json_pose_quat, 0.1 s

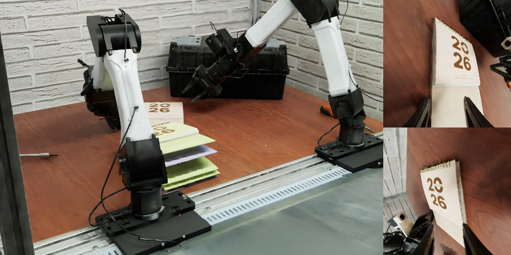R 453 -89 66, 50 54 -67, -47 -48 -74, 39. L 470 91 28, 35 -79 -50, -42 -61 67, 45. Camera -753 683 563, 77 -50 -39, -54 -84 1
{"right": {"position": [0.453, -0.089, 0.066], "rotation": [0.379, -0.848, 0.341, -0.144], "gripper": 0.039}, "left": {"position": [0.470, 0.091, 0.028], "rotation": [0.427, 0.858, -0.115, 0.262], "gripper": 0.045}}

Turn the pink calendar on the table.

{"right": {"position": [0.454, -0.089, 0.066], "rotation": [0.380, -0.848, 0.341, -0.145], "gripper": 0.038}, "left": {"position": [0.440, 0.079, 0.015], "rotation": [0.415, 0.876, -0.094, 0.227]}}
